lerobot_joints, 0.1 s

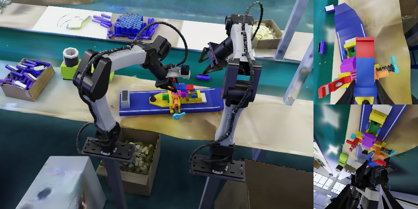R joints 2 96 101 -92 -36 60, 292 -112 249, 2 59 -81, -84 -43 -33, 51. L joints -29 83 63 -44 27 58, 258 -10 149, 12 -59 -80, -99 1 -16, 34. Camera -579 -89 970, 66 12 -74, 19 -98 0
{"right_j1.pos": 2.1, "right_j2.pos": 95.7, "right_j3.pos": 100.5, "right_j4.pos": -91.9, "right_j5.pos": -35.7, "right_j6.pos": 60.3, "right_grip.pos": 55, "left_j1.pos": -29.0, "left_j2.pos": 83.0, "left_j3.pos": 63.3, "left_j4.pos": -44.1, "left_j5.pos": 27.0, "left_j6.pos": 58.5, "left_grip.pos": 36}

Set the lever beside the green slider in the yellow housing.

{"right_j1.pos": 7.9, "right_j2.pos": 96.2, "right_j3.pos": 97.4, "right_j4.pos": -87.4, "right_j5.pos": -40.9, "right_j6.pos": 82.1, "right_grip.pos": 56, "left_j1.pos": -20.5, "left_j2.pos": 74.3, "left_j3.pos": 55.8, "left_j4.pos": -35.9, "left_j5.pos": 34.9, "left_j6.pos": 52.1, "left_grip.pos": 0}
